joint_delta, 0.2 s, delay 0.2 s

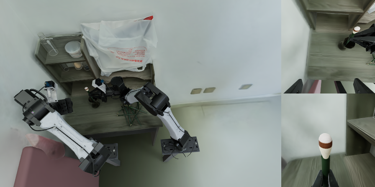R joints 46 129 72 52 -45 3, 309 257 132, -1 100 -6, 99 0 -13, 10. L joints 49 60 78 -81 23 38, 186 341 273, 56 5 -83, 9 -100 0, 77. Camera -152 -14 965, 47 -2 -88, -8 -100 -2

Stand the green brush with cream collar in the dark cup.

R500499502503510497494 L500500500500500500501
